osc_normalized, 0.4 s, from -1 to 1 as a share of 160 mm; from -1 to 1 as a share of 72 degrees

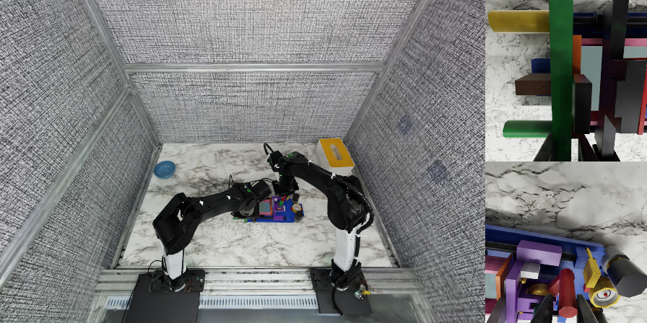R 327 -130 87, 0 -6 -100, 18 -98 6, 21. L 249 41 70, 23 -1 -97, -2 -100 0, 19. Camera -138 52 897, 64 0 -77, 0 -100 -1

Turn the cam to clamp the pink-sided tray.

[0.003, 0.011, 0.000, 0.006, -0.003, 0.000, 0.56, 0.000, 0.000, 0.000, 0.000, 0.000, 0.000, 1.00]
